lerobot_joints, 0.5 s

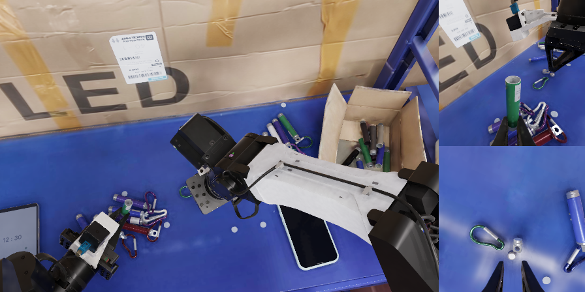R joints 37 112 76 -35 6 17, 352 18 34, 31 12 -94, 34 -94 0, 21. L joints 19 107 12 76 60 33, 318 184 67, 73 -66 -16, -68 -68 -29, 12. Camera 56 65 748, 47 -9 -88, -20 -98 0
{"right_j1.pos": 37.3, "right_j2.pos": 111.8, "right_j3.pos": 75.8, "right_j4.pos": -35.3, "right_j5.pos": 5.7, "right_j6.pos": 16.5, "right_grip.pos": 22, "left_j1.pos": 19.0, "left_j2.pos": 106.9, "left_j3.pos": 12.0, "left_j4.pos": 76.2, "left_j5.pos": 60.0, "left_j6.pos": 33.2, "left_grip.pos": 12}

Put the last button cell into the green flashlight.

{"right_j1.pos": 37.4, "right_j2.pos": 115.4, "right_j3.pos": 76.4, "right_j4.pos": -35.9, "right_j5.pos": 5.5, "right_j6.pos": 16.7, "right_grip.pos": 22, "left_j1.pos": 19.0, "left_j2.pos": 106.9, "left_j3.pos": 12.0, "left_j4.pos": 76.2, "left_j5.pos": 60.0, "left_j6.pos": 33.2, "left_grip.pos": 0}
